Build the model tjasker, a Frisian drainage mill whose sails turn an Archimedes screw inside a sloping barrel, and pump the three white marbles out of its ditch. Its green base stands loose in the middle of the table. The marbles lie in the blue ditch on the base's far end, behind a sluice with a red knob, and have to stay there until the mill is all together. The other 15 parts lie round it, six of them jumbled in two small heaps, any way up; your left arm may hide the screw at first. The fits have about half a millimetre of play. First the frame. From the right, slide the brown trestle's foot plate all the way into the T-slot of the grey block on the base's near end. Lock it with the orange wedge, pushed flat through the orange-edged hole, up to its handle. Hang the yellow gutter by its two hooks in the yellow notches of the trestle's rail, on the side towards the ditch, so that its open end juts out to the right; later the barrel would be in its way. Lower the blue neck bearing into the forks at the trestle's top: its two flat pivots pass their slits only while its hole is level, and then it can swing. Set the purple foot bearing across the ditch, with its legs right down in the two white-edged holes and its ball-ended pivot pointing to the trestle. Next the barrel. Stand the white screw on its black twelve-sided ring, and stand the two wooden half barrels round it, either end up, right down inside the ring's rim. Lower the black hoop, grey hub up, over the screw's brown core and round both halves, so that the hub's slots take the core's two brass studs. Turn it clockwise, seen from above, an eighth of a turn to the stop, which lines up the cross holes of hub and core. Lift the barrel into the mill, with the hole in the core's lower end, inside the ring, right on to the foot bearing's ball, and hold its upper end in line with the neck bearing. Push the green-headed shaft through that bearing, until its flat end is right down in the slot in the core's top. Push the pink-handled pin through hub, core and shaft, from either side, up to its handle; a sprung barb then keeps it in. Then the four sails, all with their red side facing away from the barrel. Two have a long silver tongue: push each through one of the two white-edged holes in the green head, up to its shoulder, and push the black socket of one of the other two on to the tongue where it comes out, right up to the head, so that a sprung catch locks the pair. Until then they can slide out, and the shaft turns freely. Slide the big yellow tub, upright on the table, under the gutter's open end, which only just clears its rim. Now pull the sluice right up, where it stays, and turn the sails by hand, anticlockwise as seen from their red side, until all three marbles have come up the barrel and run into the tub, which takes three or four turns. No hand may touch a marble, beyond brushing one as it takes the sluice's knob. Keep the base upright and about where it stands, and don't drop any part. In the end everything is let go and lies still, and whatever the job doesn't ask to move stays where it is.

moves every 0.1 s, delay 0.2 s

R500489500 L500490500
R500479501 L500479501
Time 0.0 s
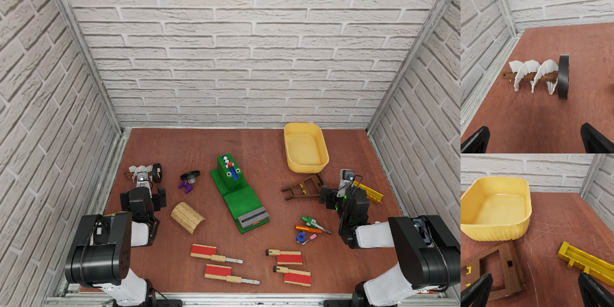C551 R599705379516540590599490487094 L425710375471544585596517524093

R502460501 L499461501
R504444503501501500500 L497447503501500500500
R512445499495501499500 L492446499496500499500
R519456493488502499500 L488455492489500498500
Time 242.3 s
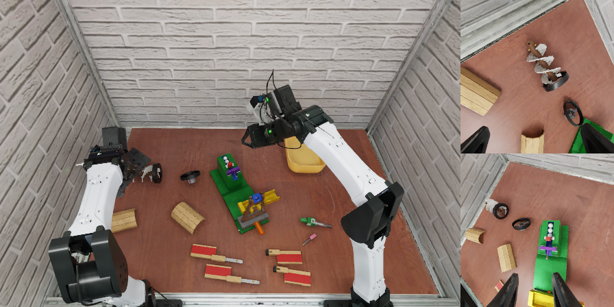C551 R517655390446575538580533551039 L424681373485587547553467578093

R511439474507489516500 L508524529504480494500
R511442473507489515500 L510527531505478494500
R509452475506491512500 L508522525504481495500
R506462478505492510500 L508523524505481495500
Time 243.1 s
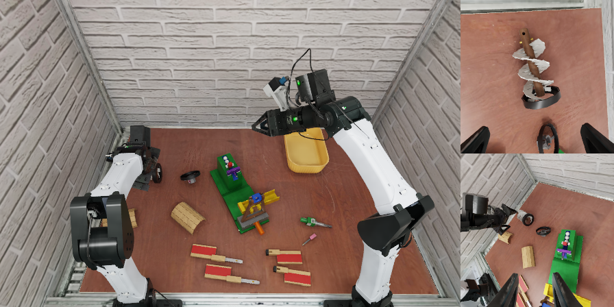C551 R522635383429561535567544560038 L431696388480587546520458589093

R503481488504496504500 L503512511503489499500
R503481489504496504500 L504513510502490499500
R503481489504496504500 L505514509501492499500
R502481489504496504500 L505513507501493500500
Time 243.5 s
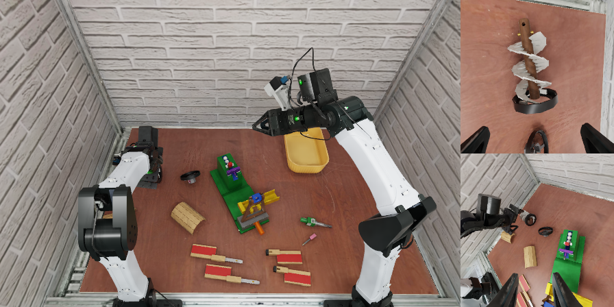C551 R522634383428560535566544561038 L433700392478586546508455589093

R502482491504497504500 L503511505501494500500
R501486493503498503500 L503511505501494501500
R500493497 L503512504500495500500
L504514504499495500500
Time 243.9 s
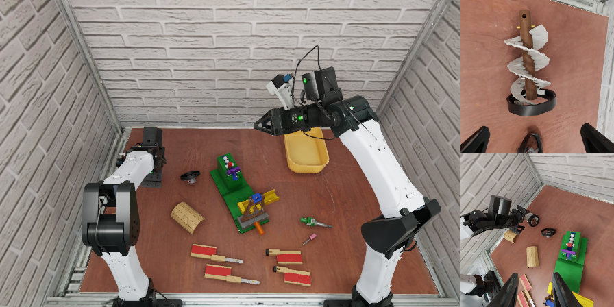C551 R523630380425557534563545563038 L434702394477586546502453588093

R499504503 L503512502499496501500
R499504504 L502509501499497501500
R499504504 L501507500
R499504504 L500507499
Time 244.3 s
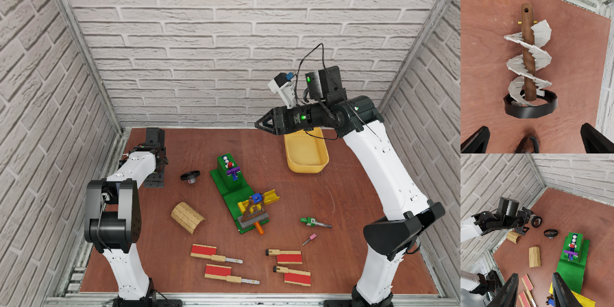C551 R523628379424555534562545565038 L435704395476585546498452588093

R499504503 L500507499
R499504503 L500507499498499502500
R499505502 L501507499
R500504502 L501505499
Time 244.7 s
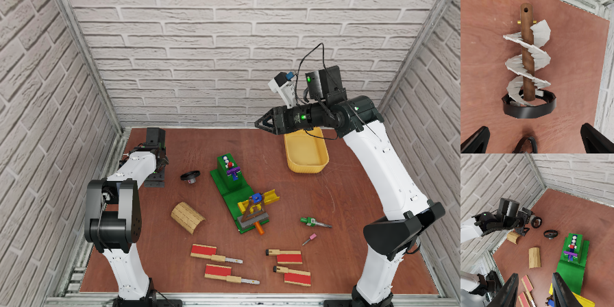C551 R523628379424555534562545565038 L435704396476585546497452587093

R500504502 L500502499
R500502501
R500502501
R500502501
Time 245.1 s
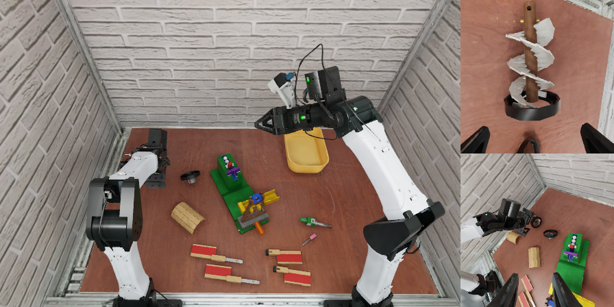C551 R523629380424555534562545565038 L435706396474585545498453588093

R500502501
R500502501
R500502501
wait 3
L497509504501499500500
L494518508502498500500
L494518508
L494521508501498501500
L493520507502497501500
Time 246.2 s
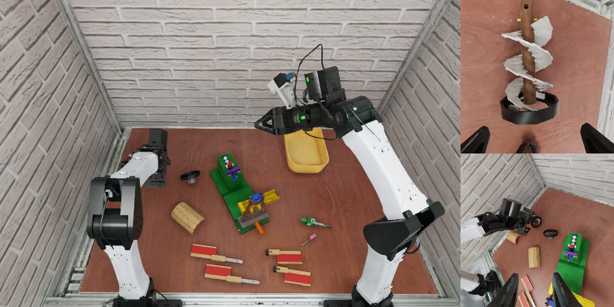C551 R523629380424556534562545565038 L435707397474585546498452588093

L493520507502497501500
L494517504
L494515502
L495514500
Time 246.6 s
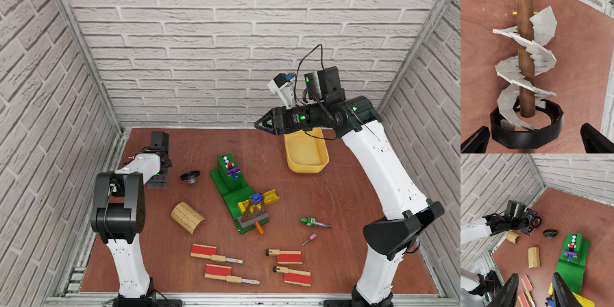C551 R523629380424556534562545564038 L435713400473584547497450587093

L495514498
L495515497
L495516497
L495515498
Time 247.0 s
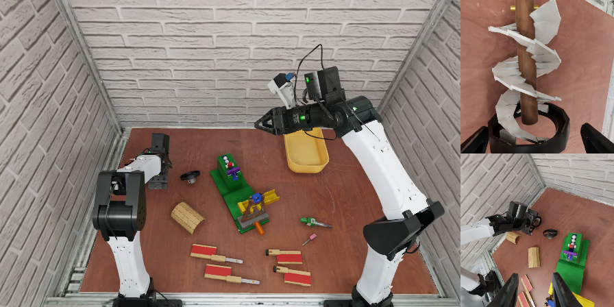C551 R523629380424556534562545564038 L434715401473583548496449586093

L496514497
L496512497
L496510496
L496509496
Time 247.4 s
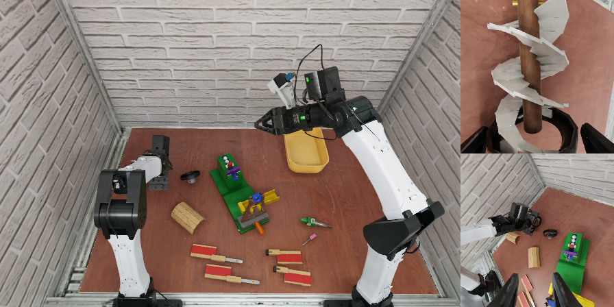C551 R523629380424556534562545564038 L434717402473583548496449586093

L496509495
L496509495
L496509495
L497508495
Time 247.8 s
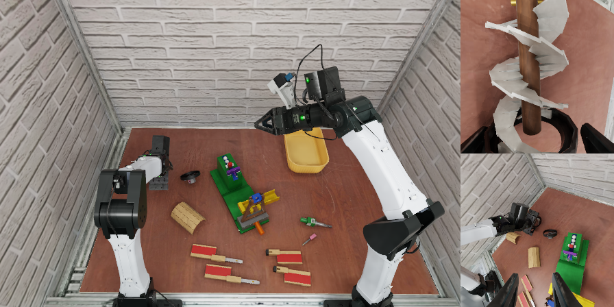C551 R523629380424556534562545564038 L434718402473583548496449586093

L498504498
hold
hold
hold
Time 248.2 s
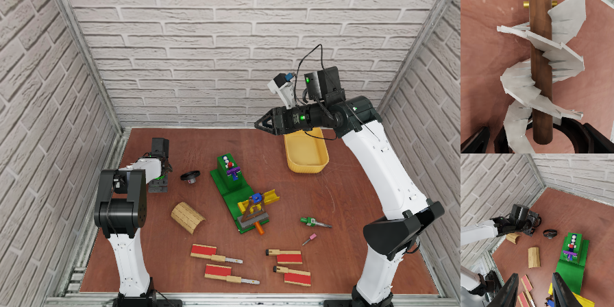C551 R523629380424556534562545564038 L433720401472584547495450587093

hold
L502500502
L504500504
L504499505
L504497505
L504497504
L504497503
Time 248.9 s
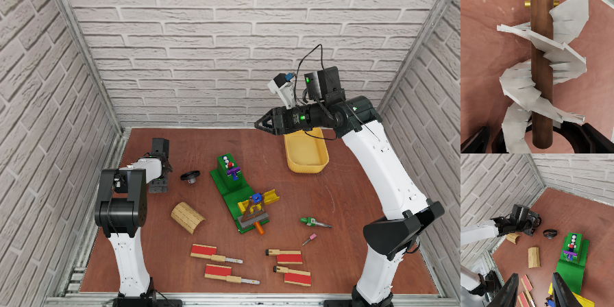C551 R523629380424556534562545564038 L433720401471584547495450587093

L503497503
L503497503
L503497502
L503498501
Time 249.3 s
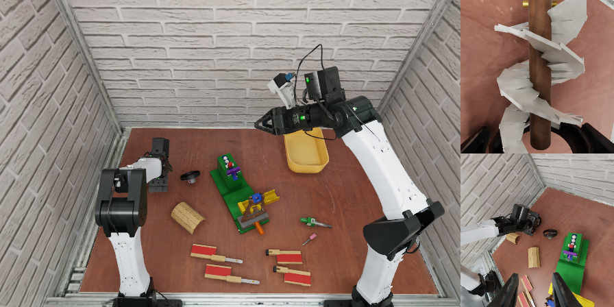C551 R523629380424556534562545564038 L433720401471584547495450586093

L502499500
hold
hold
L500499500500500500460
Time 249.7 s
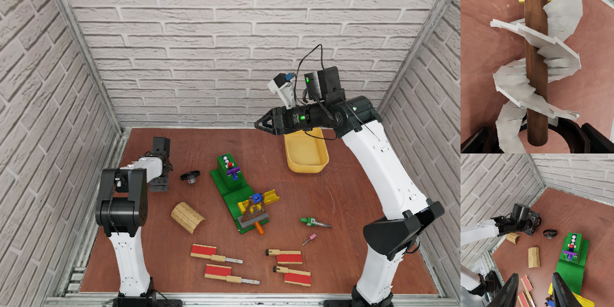C551 R523629380424556534562545564038 L434720402472584547495450587093

L500499501500500500460
L500499500500500500460
L500499500500500500460
L500499501501500500460
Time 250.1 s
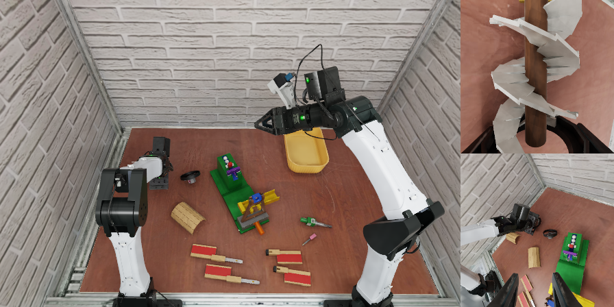C551 R523629380424556534562545564038 L434720402472584546495450587079

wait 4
R494502501 L500494501
R489505502501499500500 L500488500
R484508505 L505477502501504502490
R481511506 L510466503502507504490
R481508504 L518461506504513509490
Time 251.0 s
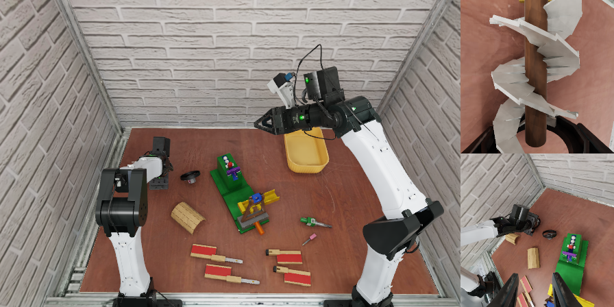C551 R523630381425556535563544564038 L434720401472584546495451587079

R484505502 L523458508506517512490
R489500500 L524461508507520515490
R493498499 L523465507508520517490
R494498498 L522468505508520518490
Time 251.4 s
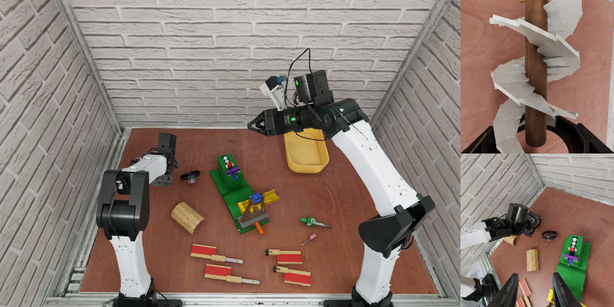C551 R519633383425556534563544564038 L440713402473582550509450586079

R494498497 L522469504508519518490
R494499497 L523467504509519518490
R494499497 L523465504510519519490
R495499497 L524463503510518519490
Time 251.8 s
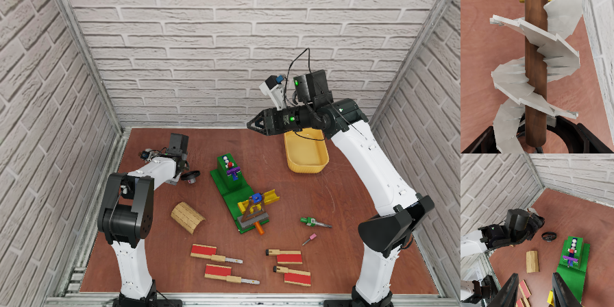C551 R518633383425556535563544564038 L450708403473576560534449579079

R497499498 L524462503511518519490
L525461501511517519490
L524461499512517520490
L525460498512517520490
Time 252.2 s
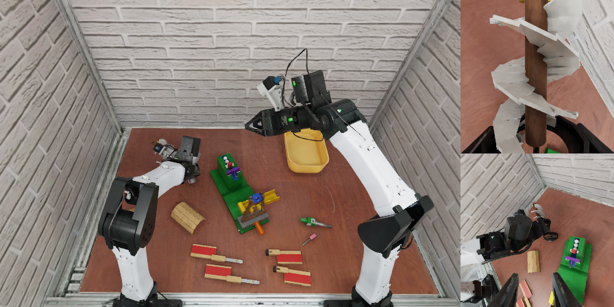C551 R517633382424556534562544565038 L459702403475568569557452567079

L525459496513516520490
L525458495513515520490
L526457493514515520490
L526456491514514520490
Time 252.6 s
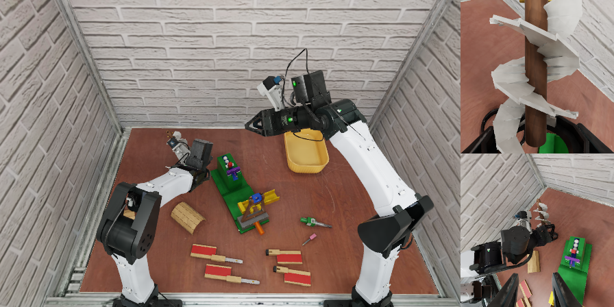C551 R517633382424556534562544565038 L469696401478558578576460551079

L526455489514514520490
L525454487515513520490
L525454485515512520490
L524454482515511520490
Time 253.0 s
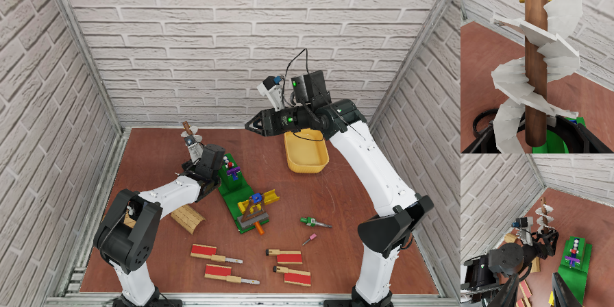C551 R517633382424556534562544565038 L479688397482547586590473533079

L524454480515511519490
L513462486513507514490
L512462484513506513490
L513461481513506514490
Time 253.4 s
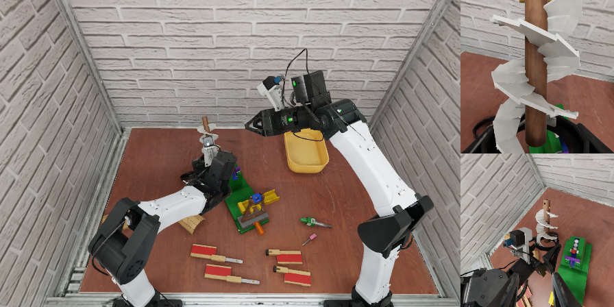C551 R517633382424556534562544565038 L489680391488535593598489517079

L510466483512505512490
L513466480512506511490
L510468480512505511490
L509471479512504511490
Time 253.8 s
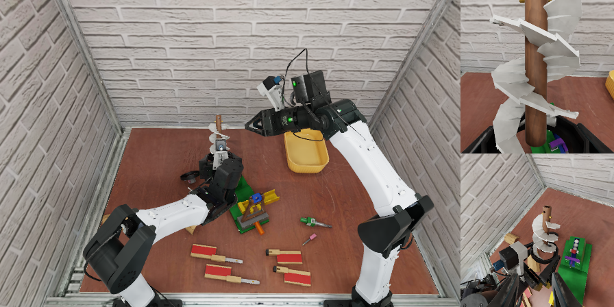C551 R517633382424556534562544565038 L494674386492527596600502508079

L506473485510503507490
L504478487510502505490
L501482488509501504490
L501486486508501504490
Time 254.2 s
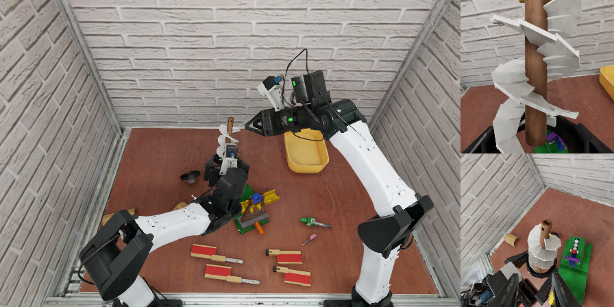C551 R517633382424556534562544565038 L498670381495519598599514503079

L503485487508502502490
L501484489508502501490
L499483492507501499490
L498484492507501499490
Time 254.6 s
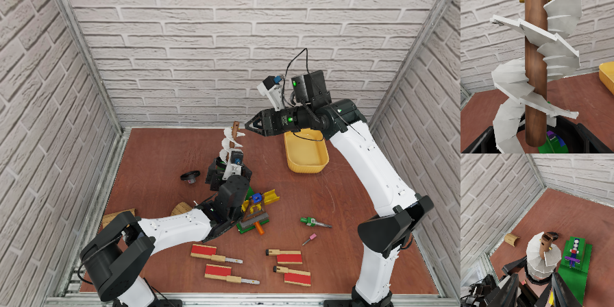C551 R517633382424556535562544565038 L500671377495516599598521501079

L499486492507501499490
L499489490507501500490
L499488492506501499490
L498487495505501498490
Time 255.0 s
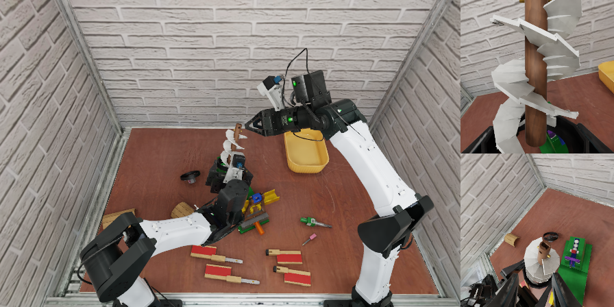C551 R517633382424556535562544565038 L501671375496513599597525501079

L498486497504501497490
L497487498504501496490
L497488498504500496490
L497488498504501496490
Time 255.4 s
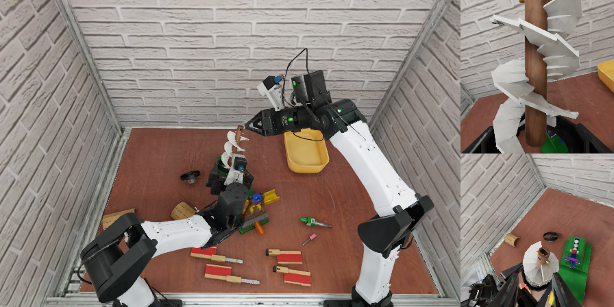C551 R517633382424555535562544565038 L501671374496511599597526501079

L498489498503501497490
L499492499502501498490
L500496500
hold
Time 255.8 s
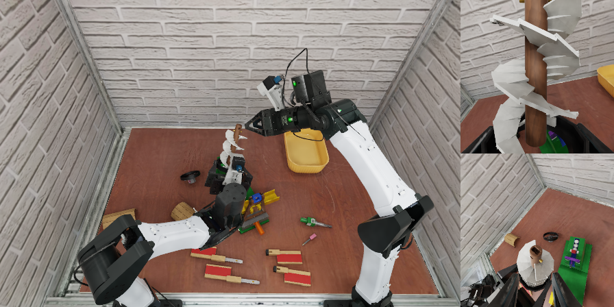C551 R517633382424555535562544565038 L500668374497509600597523501079

L501502500
L501502500
L501502500
L501502500
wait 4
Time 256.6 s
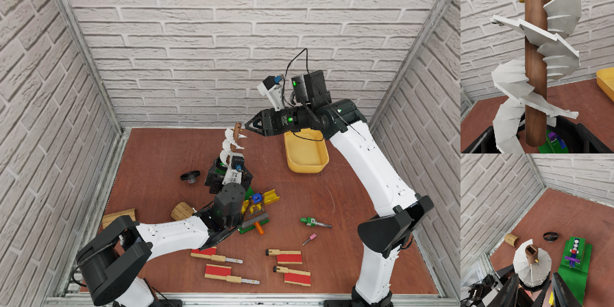C551 R517633382424555535562544565038 L500667374497508600597523501079

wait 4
R492502503500501501500
R486504505
R482505506500502502500
R486504507500503501500
R491503508500503501500
R493503508
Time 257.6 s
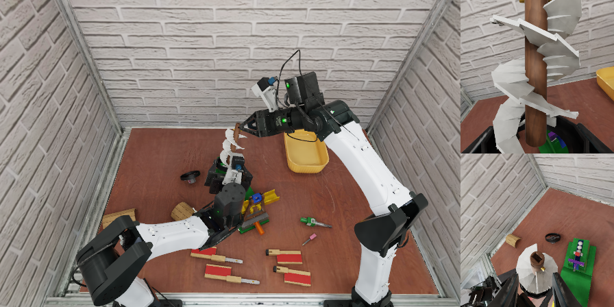C551 R513634383424555534562545565038 L500667374497508600597523501079

R494503507
R494503506
R493502505
R494502505
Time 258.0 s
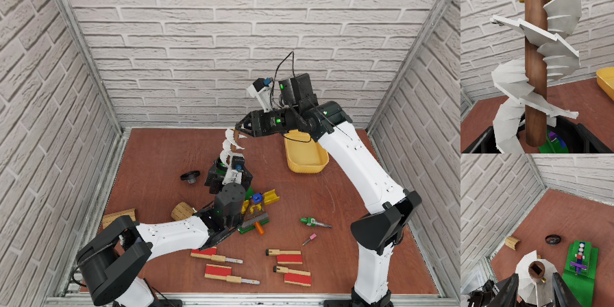C551 R510636384424555535562546563038 L500667374497508600597523501079

R494502505
R496501504
R498500504
R499499503
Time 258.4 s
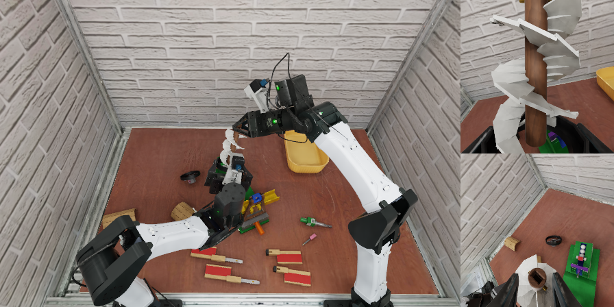C551 R509637385424555535563546563038 L500667374497508600597523501079

R499498503
R499499502
R499499502
hold
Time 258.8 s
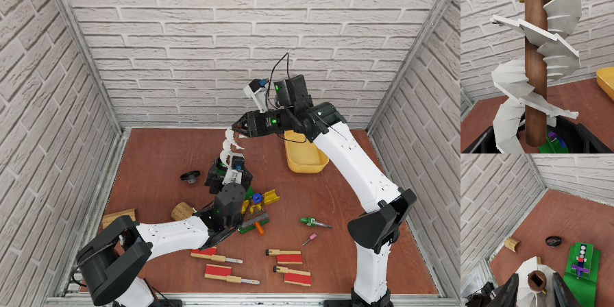C551 R508637386424555535563546563038 L500667374497508600597523501079

hold
hold
R500501501500500500462
R500501500500500500462
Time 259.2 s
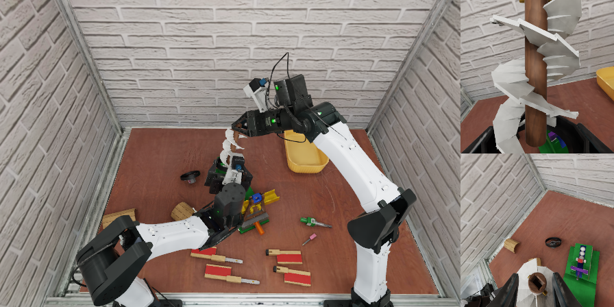C551 R508637386424555536563545563038 L500667374497508600597523501079

R500501500500500500483
R500501500500500500483
R500501500500500500483
hold
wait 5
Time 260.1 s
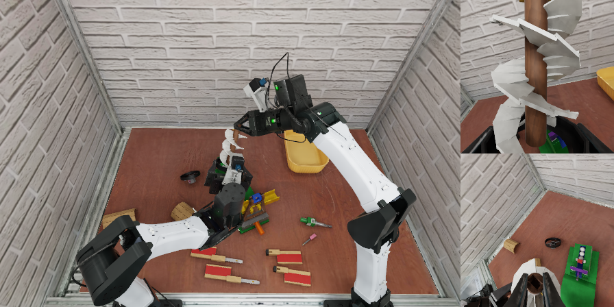C551 R508637386424554536563545563018 L500667374497508600597523501079

hold
hold
L501499500501500500516
L501499500501500500516
L501499500501500500514
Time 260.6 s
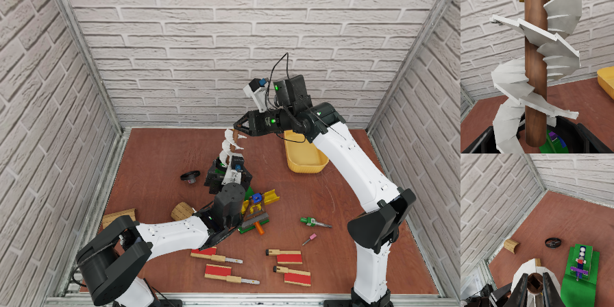C551 R508637386424554536563545563018 L500667374497508600597523501079

R500497499
R500496498
R500496498
R500496499
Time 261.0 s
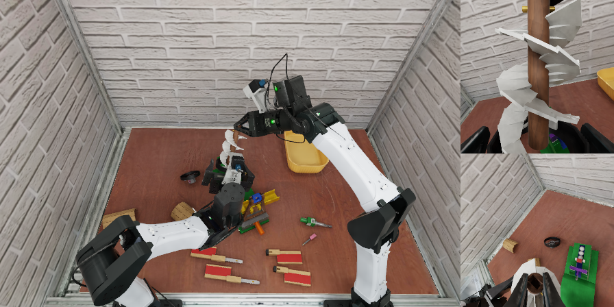C551 R508638386425555536564545563018 L500667374497507600597523501093

R501496499
R500496499
R500497499
R501496499
R500497499
R500497499
R501497499
R500497499
R500498499
hold
